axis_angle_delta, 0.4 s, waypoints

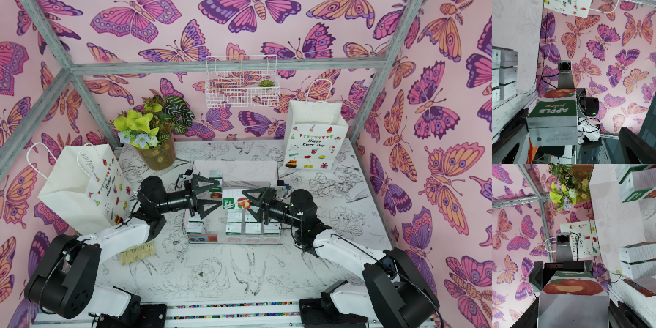R 282 -49 228, 47 88 -9, -18 -1 -98, 50. L 290 41 248, 20 -98 -3, 14 0 99, 92. Camera -133 -40 919, 62 -1 -78, -3 -100 -1

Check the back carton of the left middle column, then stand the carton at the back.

right position: 0.5 0.1 0.4; rotation: -0.53 -0.85 -0.08 33.5; gripper: 3.9
left position: 0.4 2.3 -1.3; rotation: 0.31 0.42 -0.86 2.8; gripper: 9.2
